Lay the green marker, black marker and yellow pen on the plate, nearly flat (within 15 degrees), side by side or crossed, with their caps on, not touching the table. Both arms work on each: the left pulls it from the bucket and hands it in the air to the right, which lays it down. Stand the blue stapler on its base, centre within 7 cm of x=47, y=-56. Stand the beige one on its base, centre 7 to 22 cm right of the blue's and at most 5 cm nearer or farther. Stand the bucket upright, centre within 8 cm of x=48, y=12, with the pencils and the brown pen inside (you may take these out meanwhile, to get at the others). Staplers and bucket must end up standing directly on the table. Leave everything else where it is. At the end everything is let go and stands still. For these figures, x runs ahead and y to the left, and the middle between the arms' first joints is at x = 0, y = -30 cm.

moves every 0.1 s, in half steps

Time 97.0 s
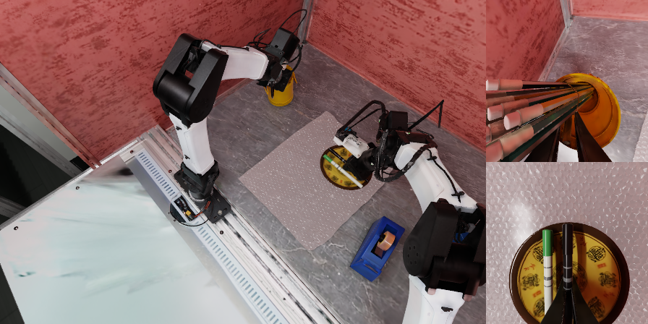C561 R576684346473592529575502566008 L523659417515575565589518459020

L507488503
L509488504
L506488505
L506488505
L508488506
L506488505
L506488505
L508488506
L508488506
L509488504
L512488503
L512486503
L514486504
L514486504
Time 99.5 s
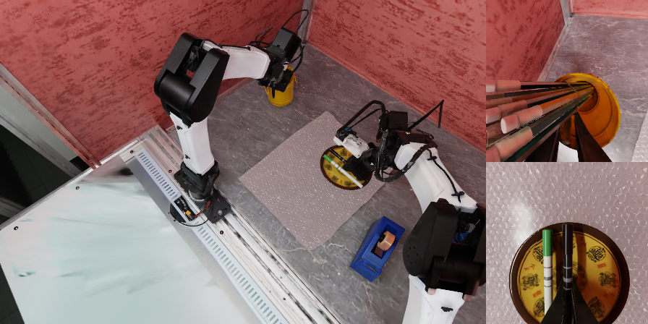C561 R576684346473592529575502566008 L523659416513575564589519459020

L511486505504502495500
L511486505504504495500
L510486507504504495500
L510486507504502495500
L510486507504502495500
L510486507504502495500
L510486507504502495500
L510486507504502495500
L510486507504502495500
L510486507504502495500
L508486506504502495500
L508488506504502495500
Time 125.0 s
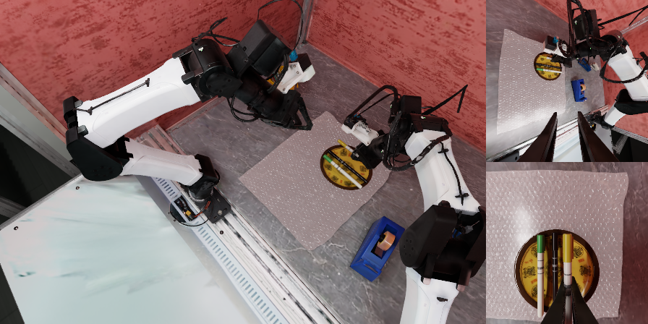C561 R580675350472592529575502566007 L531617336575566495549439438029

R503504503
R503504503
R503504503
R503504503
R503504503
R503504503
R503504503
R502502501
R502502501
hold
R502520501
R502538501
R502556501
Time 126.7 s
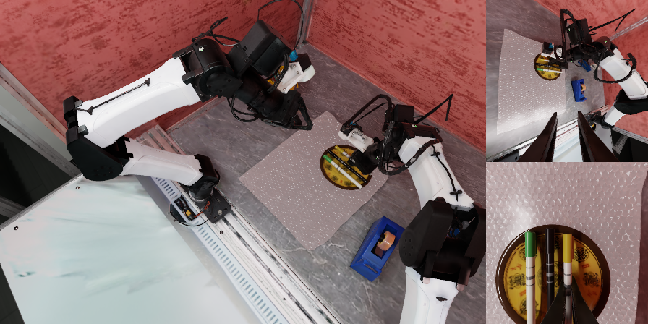C561 R580683350472592529575502566007 L532617336575566495549439438029

R501512503
R500512500
R501514498
R499514497
R499514497
R499514497498500499514
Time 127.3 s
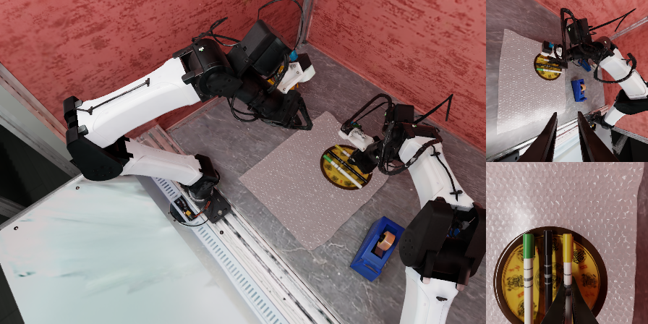C561 R580683351473591530575501566008 L532617336575566495549439438029

R499514497498500499509
R500514496497500501506
R500514496
R498514495
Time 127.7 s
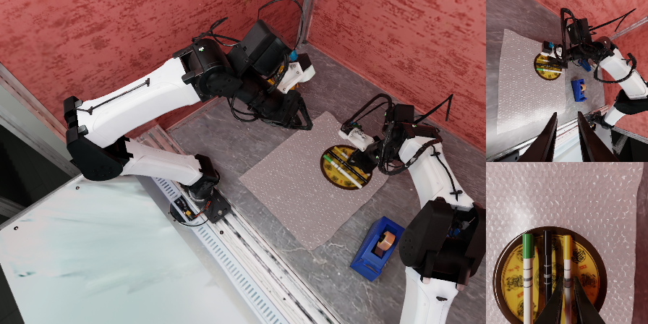C561 R580683351473591530575501566016 L532617336575566495549439438029

R500514496
R500514496
R500514496
R498514495
R499470493
R500428489
R502394470
R502380451
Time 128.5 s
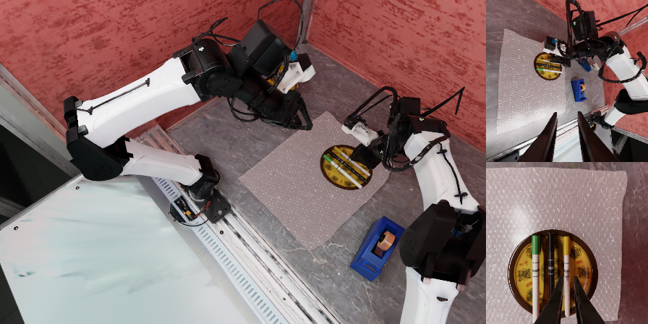C561 R581676350473592530576501565016 L532617336575566495549439438029

R501394426
R497392420
R495414447507498499500
R496440474507496499500
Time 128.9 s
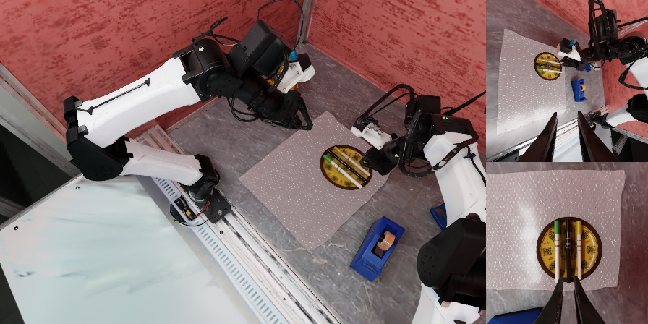C561 R581664340473592528576503565016 L532617336575566495549439438029

R495466491506496501500
R495480496
R495480496
R495480496
R497480497
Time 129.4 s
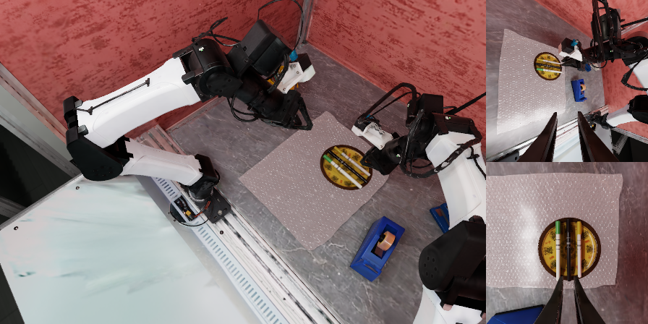C561 R581664340473592528576502565016 L532617336575566495549439438029

R497480497
R495482496
R495482496
R495482496
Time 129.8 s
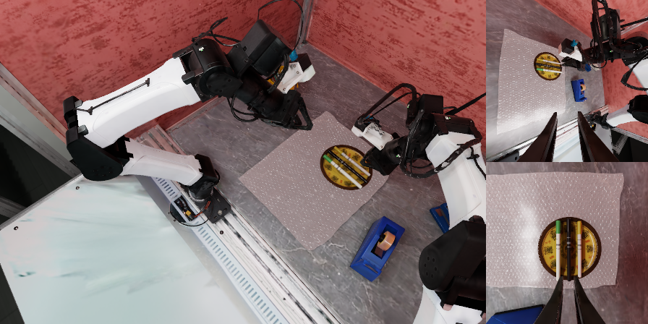C561 R581664339473592528576503565016 L532617336575566495549439438029

R497478497
R496478498
R496480498
R496482498
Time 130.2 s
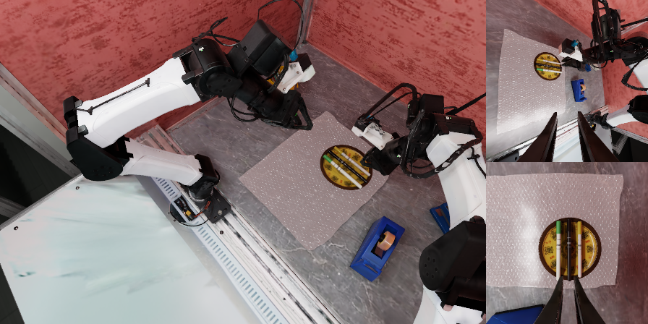C561 R581663339473592528575503566016 L532617336575566495549439438029

R497482497
R497482497
R497482497
R498482499
R498484499
R498484499
R498488499
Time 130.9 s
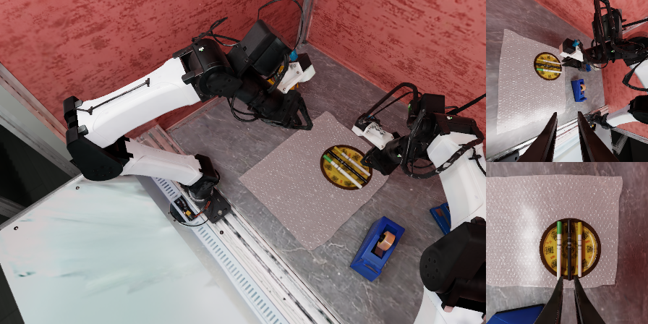C561 R581663339472592528575502566016 L532617336575566495549439438029

R498488499
R498488499
R498488499
R498488499
R498488499
R498488499
R498494499
hold
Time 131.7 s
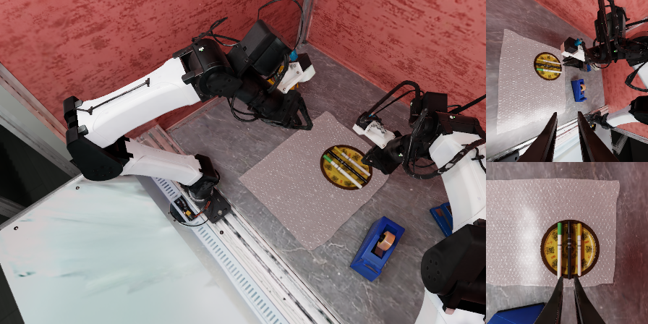C561 R581661339472591529575502566016 L532617336575566495549439438029

hold
hold
hold
hold
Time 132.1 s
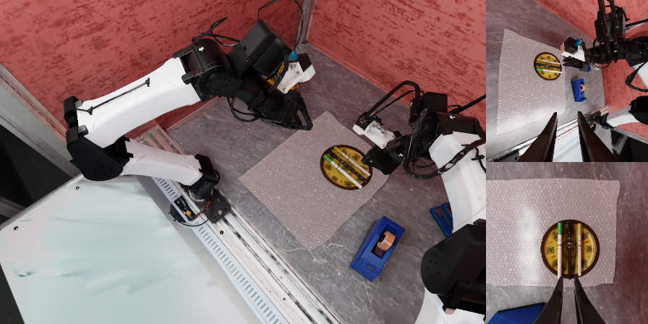C561 R581661339472591529575502566016 L532617336575566495549439438029

hold
hold
hold
hold
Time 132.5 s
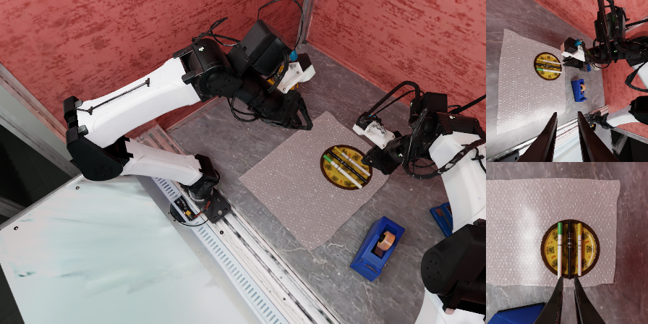C561 R581661339472592529575502566016 L532617336575566495549439438029

done
